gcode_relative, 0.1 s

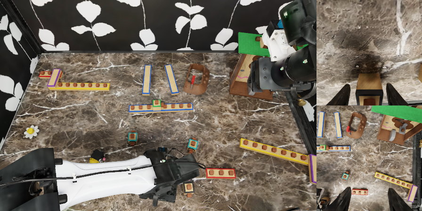R 314 -245 317, 46 1 -89, 0 -100 -1, 57. L 112 9 24, 0 -1 -100, -12 -99 0, 55. Camera 1 5 712, 53 1 -85, 0 -100 -1

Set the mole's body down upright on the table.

T1 G91 G1 X0.0 Y0.0 Z0.0 A0.0 B0.0 C0.0 S55.1
T2 G91 G1 X0.0 Y0.0 Z0.0 A0.0 B0.0 C0.0 S51.2
